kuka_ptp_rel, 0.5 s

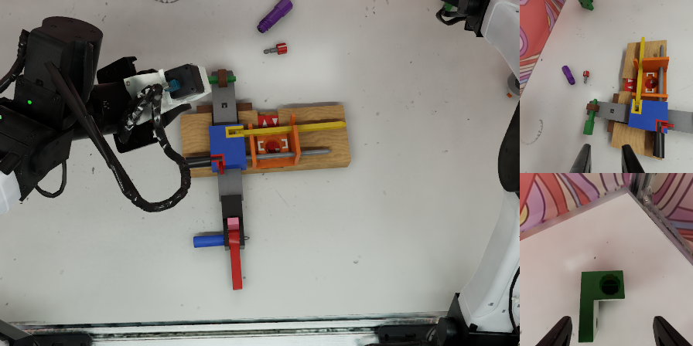R joints -5 126 93 -16 16 18, 563 -400 82, 62 -34 -71, -49 -87 0, 68. L joints -27 79 59 -23 24 47, 312 69 198, 41 -67 -62, -91 -25 -33, 23. Camera 0 0 854, 31 -5 -95, -3 -100 4

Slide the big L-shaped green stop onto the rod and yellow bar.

R: PTP_REL {A1 -0.46, A2 6.42, A3 6.30, A4 0.53, A5 -1.18, A6 -1.14}
R: GRIP(68.2)
